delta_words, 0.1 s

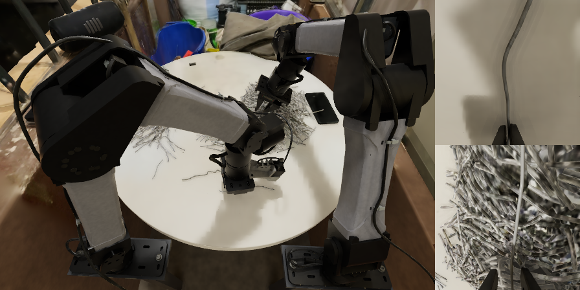R 124 485 503, -32 94 8, 90 33 -29, 23. L 33 536 259, 0 100 -3, 14 -3 -99, 5. Camera 549, -2 80 60, 100 3 0

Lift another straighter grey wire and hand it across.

R right 6 up 19 near 2 tipaway 0 open 1 L right 2 up 12 away 6 tipaway 1 ccw 1 tipright 1 close 4
